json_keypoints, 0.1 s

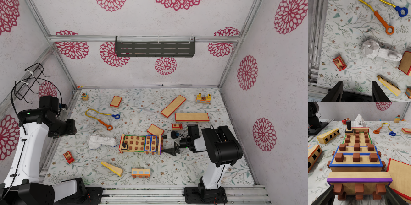R 250 -110 53, 8 97 -25, 100 -8 1, 77. L 237 350 223, 29 6 -95, 20 -98 0, 45. Camera -130 -65 890, 63 1 -77, 0 -100 -1
{"right": {"points": [240.3, -226.0, 82.5, 201.3, -106.5, 52.0, 297.8, -113.8, 53.2]}, "left": {"points": [201.2, 343.5, 337.8, 243.1, 318.3, 223.4, 229.9, 382.5, 223.2]}}

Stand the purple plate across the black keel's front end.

{"right": {"points": [238.0, -225.0, 81.6, 217.9, -107.2, 51.6, 273.8, -111.0, 51.5]}, "left": {"points": [201.1, 343.4, 337.8, 243.3, 318.0, 223.5, 230.0, 382.6, 223.3]}}
